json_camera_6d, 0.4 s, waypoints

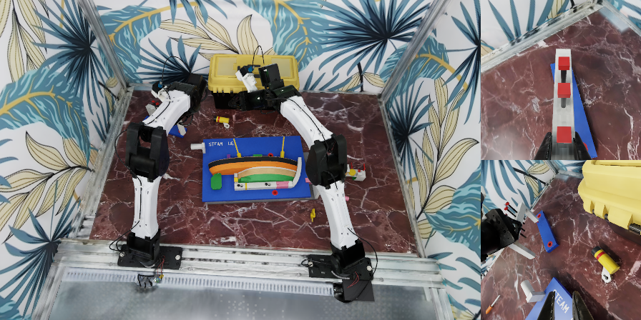R -26 -204 1040, -80 2 60, 58 -22 78, 15. L -272 -169 1077, -63 6 77, 55 -67 50, 18. Camera 979, 1 -50 -87
{"right": {"position": [-0.026, -0.204, 1.040], "rotation": [-0.151, -0.974, -0.167, 0.581, -0.224, 0.782], "gripper": 0.015}, "left": {"position": [-0.272, -0.169, 1.077], "rotation": [-0.548, -0.739, -0.392, 0.548, -0.671, 0.500], "gripper": 0.018}}

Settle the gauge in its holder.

{"right": {"position": [-0.026, -0.205, 1.041], "rotation": [-0.148, -0.973, -0.176, 0.578, -0.229, 0.783], "gripper": 0.014}, "left": {"position": [-0.292, -0.181, 1.104], "rotation": [-0.520, -0.589, -0.619, 0.347, -0.808, 0.477], "gripper": 0.000}}
